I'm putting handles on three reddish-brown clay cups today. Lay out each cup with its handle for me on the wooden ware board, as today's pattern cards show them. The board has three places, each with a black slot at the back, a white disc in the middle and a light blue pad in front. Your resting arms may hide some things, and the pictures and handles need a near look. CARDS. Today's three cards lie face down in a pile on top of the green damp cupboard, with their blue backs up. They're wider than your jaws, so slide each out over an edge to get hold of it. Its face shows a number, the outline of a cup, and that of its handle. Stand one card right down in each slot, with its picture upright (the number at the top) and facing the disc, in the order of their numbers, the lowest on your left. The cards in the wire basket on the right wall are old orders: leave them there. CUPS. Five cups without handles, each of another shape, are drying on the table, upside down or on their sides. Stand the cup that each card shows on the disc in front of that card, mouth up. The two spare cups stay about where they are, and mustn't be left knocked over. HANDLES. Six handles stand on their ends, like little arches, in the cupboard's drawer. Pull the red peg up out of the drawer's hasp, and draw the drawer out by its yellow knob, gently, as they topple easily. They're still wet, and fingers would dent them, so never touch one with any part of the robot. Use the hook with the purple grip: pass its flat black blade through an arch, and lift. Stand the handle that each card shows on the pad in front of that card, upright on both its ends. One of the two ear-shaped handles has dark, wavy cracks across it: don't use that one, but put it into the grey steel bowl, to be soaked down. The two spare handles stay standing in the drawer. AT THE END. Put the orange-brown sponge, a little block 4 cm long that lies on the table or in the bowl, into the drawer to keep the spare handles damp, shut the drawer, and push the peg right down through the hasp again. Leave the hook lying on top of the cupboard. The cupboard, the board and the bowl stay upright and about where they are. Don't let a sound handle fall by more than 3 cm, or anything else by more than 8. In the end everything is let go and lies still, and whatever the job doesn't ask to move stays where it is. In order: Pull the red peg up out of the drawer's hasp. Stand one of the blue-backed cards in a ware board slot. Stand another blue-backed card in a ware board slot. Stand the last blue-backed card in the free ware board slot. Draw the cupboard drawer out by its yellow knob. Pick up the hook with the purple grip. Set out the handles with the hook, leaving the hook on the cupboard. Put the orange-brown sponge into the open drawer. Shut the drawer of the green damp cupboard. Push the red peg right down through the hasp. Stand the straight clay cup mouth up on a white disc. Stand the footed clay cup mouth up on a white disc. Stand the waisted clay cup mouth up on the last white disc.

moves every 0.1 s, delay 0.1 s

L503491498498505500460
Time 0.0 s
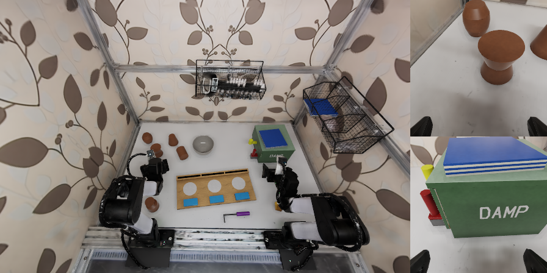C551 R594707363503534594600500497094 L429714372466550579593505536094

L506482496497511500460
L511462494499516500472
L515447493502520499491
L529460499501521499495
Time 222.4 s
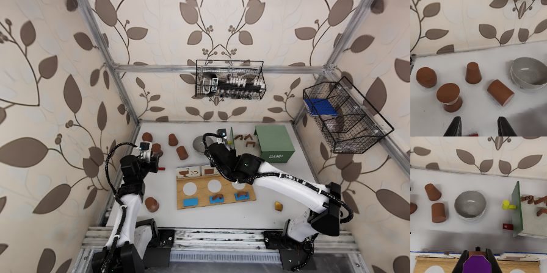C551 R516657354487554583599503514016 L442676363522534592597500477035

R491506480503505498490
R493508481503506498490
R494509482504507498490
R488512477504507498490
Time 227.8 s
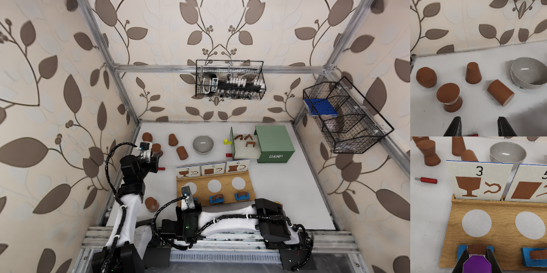C551 R484695316490552585599497514016 L442676363522534592597500477035

R499498499
R499498499
R499498499
R499498499
R498498499
R498498499
R499498499
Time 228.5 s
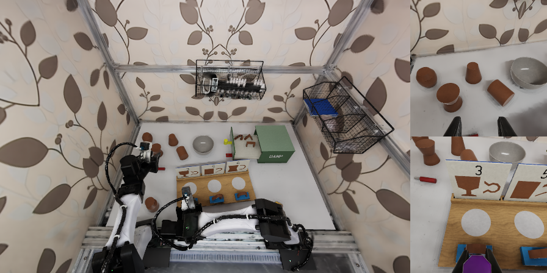C551 R484695316490552585599496513016 L442676363522534592597500477035

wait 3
R500500497
R501500496
R501500493
R501500492499501501490
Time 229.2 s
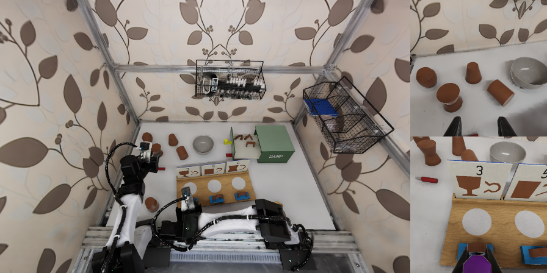C551 R484695315490552585599497514016 L442676363522534592597500477035

R502500491
R502501491
R503502489
R503502486499500498490
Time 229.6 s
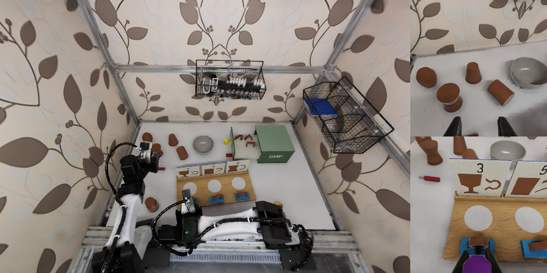C551 R484694312489552585599499513016 L442676363522534592597500477035

R506494487498496496490
R510487489496492494490
R510465500496491496490
R508441509497491500490
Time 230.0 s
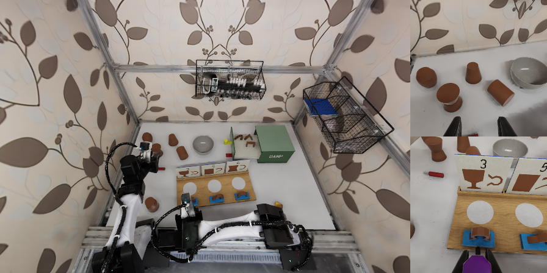C551 R485692308487554583598497517016 L442676363522534592597500477035

R513442521498493503490
R518455531499495504490
R521475534499496501490
R521487533499497499490
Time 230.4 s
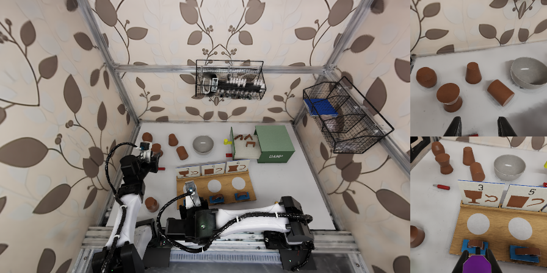C551 R490676313480554582597501523016 L442676363522534592597500477035

R518489531499496500490
R520487532499497501490
R522483534499497502490
R521481535499497503490
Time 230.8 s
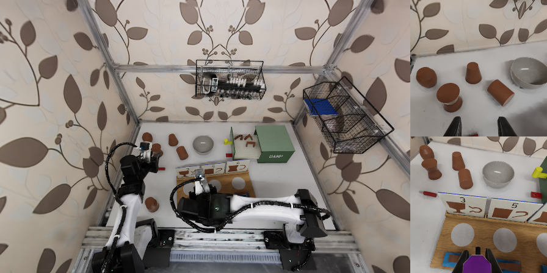C551 R498673324482555582597499522016 L442676363522534592597500477035

R521483534500496503490
R520487534500496503490
R520489534500496503490
R519488535500496503490
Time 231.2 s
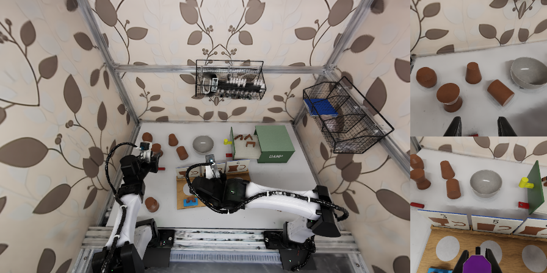C551 R508668335483555582598499521016 L442676363522534592597500477035

R519489535501496503490
R518490535501495504490
R518491535502495504490
R508492524502495504490
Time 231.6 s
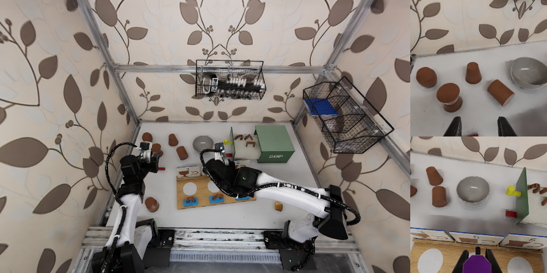C551 R517667347485556582598499519016 L442676363522534592597500477035

R508491524502494504490
R510491527503495505490
R516491532503495505490
R512489526503496505490
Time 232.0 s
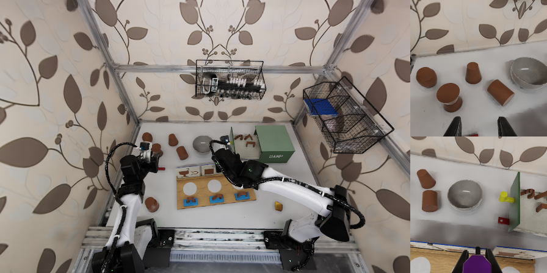C551 R523667356485557581598498519016 L442676363522534592597500477035

R508493526503495505490
R507498528502495504490
R511503534502495503490
R509503531502496502490
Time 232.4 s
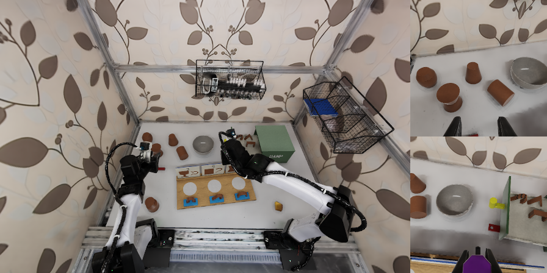C551 R530668364486557581598499518016 L442676363522534592597500477035

R507500532503496503490
R506496534504495504490
R510490540505495505490
R507486535506496506490
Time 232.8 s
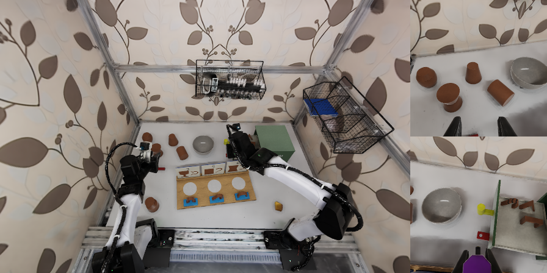C551 R537670373487559580599498517016 L442676363522534592597500477035

R507487535507495506490
R507489537508495505490
R511492541507495505490
R507491535507496504490
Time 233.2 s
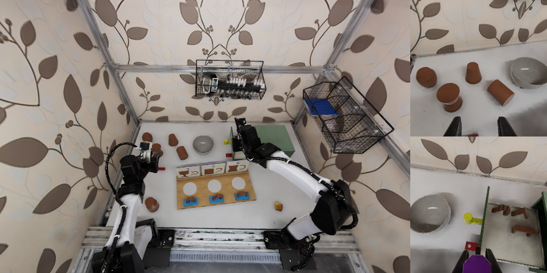C551 R544671382488559580599499516016 L442676363522534592597500477035

R507491535507496504490
R508491536508495505490
R512493542509496505490
R510492535508496504490
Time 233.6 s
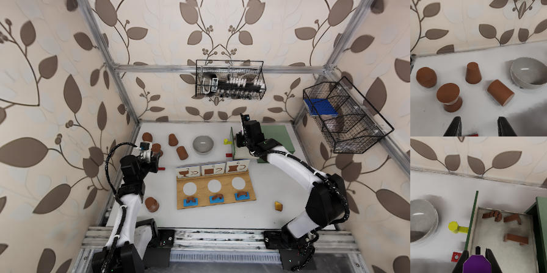C551 R550675390489560579599499514016 L442676363522534592597500477035

R510492535509498504490
R511490536510498505490
R513490539510499505490
R513491537509500504490
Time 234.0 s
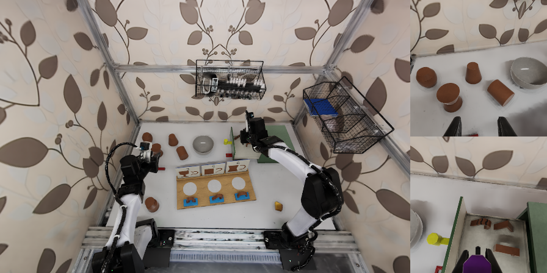C551 R557679398491560580599500512016 L442676363522534592597500477035

R507495527508499503490
R498497518507497503490
R494499513507496503490
R494502510506496502490
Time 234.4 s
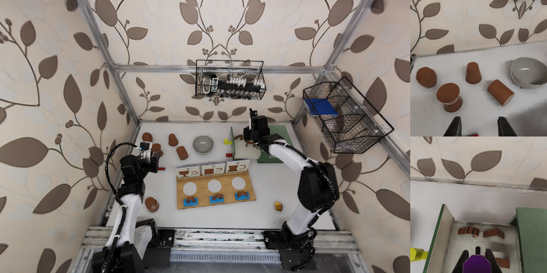C551 R562681404494559580600500508016 L442676363522534592597500477035

R495505509504496502490
R495507507503496501490
R495507507503496502490
R496507507503497502490
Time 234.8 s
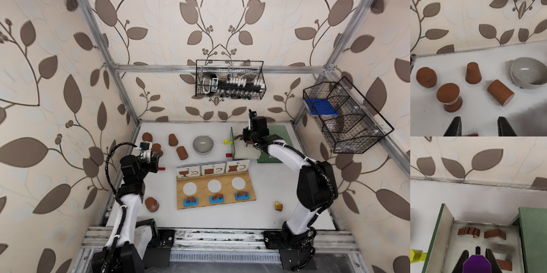C551 R562683404494560580600500508016 L442676363522534592597500477035

R496507507504497502490
R496505507504497502490
R496502507504497502490
R495499508505496502490
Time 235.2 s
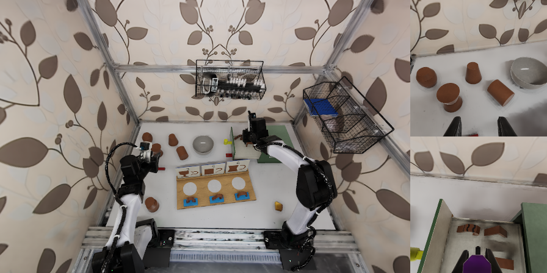C551 R562686404494561579600499508016 L442676363522534592597500477035

R495497508505496502490
R495497508505496502490
R495498507505497502490
R496498507504497502490
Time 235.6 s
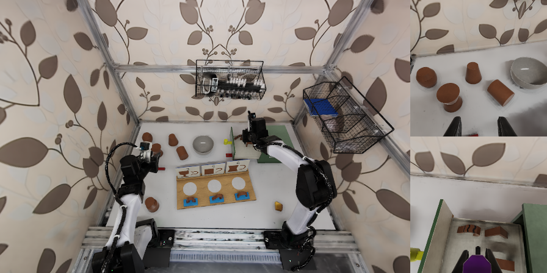C551 R561686404493560579600500509016 L442676363522534592597500477035

R497497505504498502490
R498495504503499501490
R499496503
R500497502
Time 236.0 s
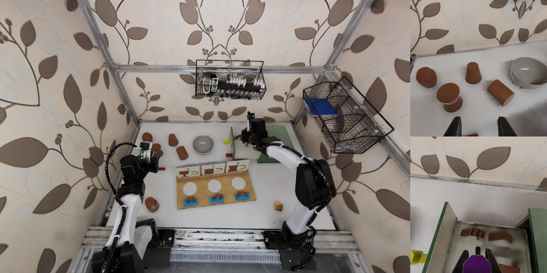C551 R560686405490558581599501512016 L442676363522534592597500477035

R500498501
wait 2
R501502502
R501505503
R501507504
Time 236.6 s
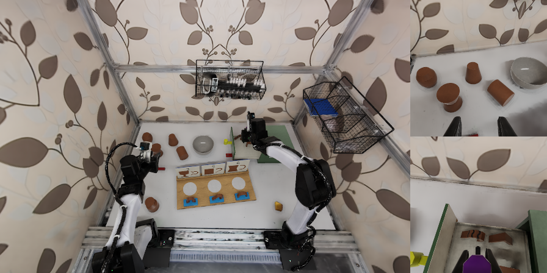C551 R560686406490558581599501512016 L442676363522534592597500477035

R500508505499500500490
R501507505
R501507506
R502502505
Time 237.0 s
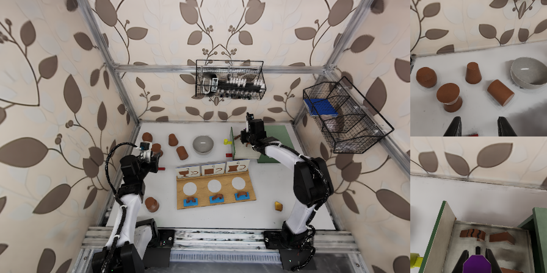C551 R560690407490559580599500512016 L442676363522534592597500477035

R501498504
R501496503
R500496503
R500496502
